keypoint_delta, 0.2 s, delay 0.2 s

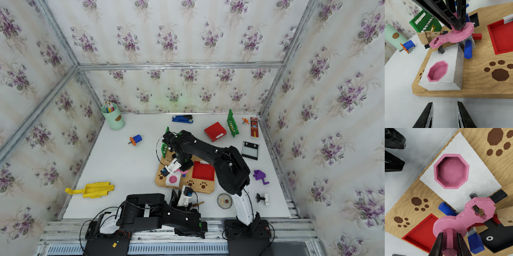R -45 789 390, 1 100 -1, -59 2 81, 15. L -77 836 282, -24 31 92, 88 48 6, 29. Camera 887, 0 77 64, 100 0 0

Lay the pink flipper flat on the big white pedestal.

R497507498491501513508500490 L500501500503502500496497500
